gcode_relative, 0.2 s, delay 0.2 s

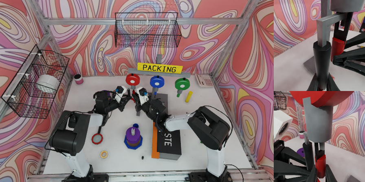R 407 68 192, 80 60 0, 60 -80 1, 14. L 415 100 159, 59 -78 -18, -80 -60 1, 13. Camera -114 67 872, 63 -1 -78, -2 -100 0

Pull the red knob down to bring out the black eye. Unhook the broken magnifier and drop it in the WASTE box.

T1 G91 G1 X-0.1 Y0.0 Z0.7 A0.0 B0.0 C0.0 S0.0
T2 G91 G1 X-0.3 Y1.9 Z-0.2 A0.1 B0.1 C-0.2 S0.0
